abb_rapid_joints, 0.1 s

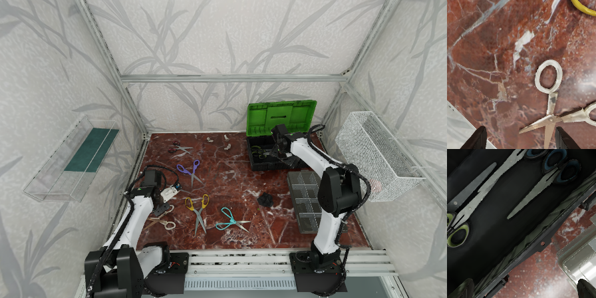R joints 16 112 93 -55 20 53, 433 -240 129, 34 -25 -91, -64 -77 -3, 84. L joints 5 63 38 -47 -8 56, 220 350 89, 29 17 -94, -71 -62 -33, 56. Camera -111 52 879, 63 1 -77, 0 -100 -1
T_ROB_R: MoveAbsJ [15.6,112.0,93.4,-55.2,19.5,53.2], vmax, fine, tool0;
T_ROB_R: g_MoveTo 84.4;
T_ROB_L: MoveAbsJ [5.1,63.3,38.4,-46.8,-8.0,56.4], vmax, fine, tool0;
T_ROB_L: g_MoveTo 56.0;

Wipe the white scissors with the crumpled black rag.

T_ROB_R: MoveAbsJ [20.6,99.6,78.4,-50.5,8.1,26.7], vmax, fine, tool0;
T_ROB_R: g_MoveTo 91.6;
T_ROB_L: g_MoveTo 56.7;
